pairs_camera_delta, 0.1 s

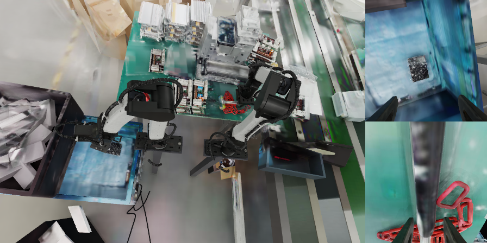R 290 -97 1024, -10 41 91, 5 91 -40, 38. L -349 69 896, -37 13 92, 34 -90 26, 80. Camera 875, 16 -38 -91

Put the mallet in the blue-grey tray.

R: position x=+1 y=+0 z=+6 rotation rx=+0.8 ry=+1.1 rz=+0.7 grip=-38 | L: position x=+0 y=+0 z=+0 rotation rx=+0.0 ry=+0.0 rz=+0.1 grip=+1
